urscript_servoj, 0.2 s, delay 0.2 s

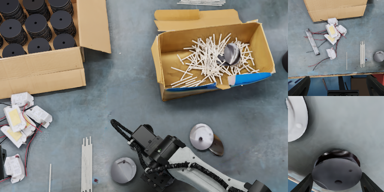R joints 45 116 81 -55 0 -5, 258 -46 30, -1 -1 -100, 77 -64 -1, 76. L joints 13 77 97 -85 6 12, 268 355 311, 44 -1 -90, 1 -100 2, 94. Camera 119 14 1071, 33 -1 -94, -4 -100 0
servoj([0.7876, 2.0290, 1.4115, -0.9622, -0.0055, -0.0800]) # right
rq_move(49) # right
servoj([0.2328, 1.3367, 1.6972, -1.4836, 0.1125, 0.2014]) # left
rq_move(0) # left

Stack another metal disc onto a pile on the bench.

servoj([0.7901, 2.0253, 1.4150, -0.9689, 0.0067, -0.0773]) # right
rq_move(4) # right
